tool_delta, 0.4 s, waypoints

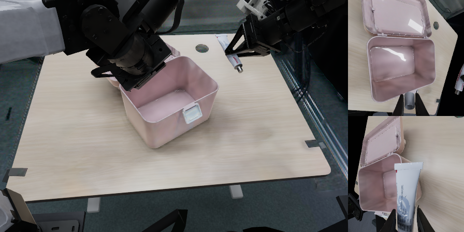R 157 364 483, -60 76 25, 79 50 36, 26. L -34 336 377, 19 79 59, 74 -51 45, 14. Camera 566, 3 79 61, 100 -4 0

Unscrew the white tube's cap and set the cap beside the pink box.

R506496509508497453495 L538461493517483504496
